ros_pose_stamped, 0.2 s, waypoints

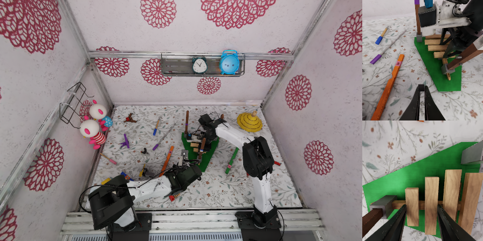R 378 -56 45, 2 27 -96, 99 -13 -2, 56. L 256 48 92, 78 -12 -61, -15 -99 -1, 10. Camera -93 83 909, 62 -3 -79, -2 -100 2
right_pose: {position: {x: 0.3779, y: -0.0565, z: 0.0447}, orientation: {x: -0.747, y: -0.651, z: -0.096, w: 0.096}}
right_gripper: {position: 0.0565}
left_pose: {position: {x: 0.2561, y: 0.0480, z: 0.0922}, orientation: {x: 0.894, y: -0.072, z: 0.441, w: 0.030}}
left_gripper: {position: 0.0101}

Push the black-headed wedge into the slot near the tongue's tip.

right_pose: {position: {x: 0.3768, y: -0.0573, z: 0.0440}, orientation: {x: -0.747, y: -0.651, z: -0.093, w: 0.096}}
right_gripper: {position: 0.0717}
left_pose: {position: {x: 0.2561, y: 0.0480, z: 0.0924}, orientation: {x: 0.894, y: -0.072, z: 0.441, w: 0.030}}
left_gripper: {position: 0.0000}
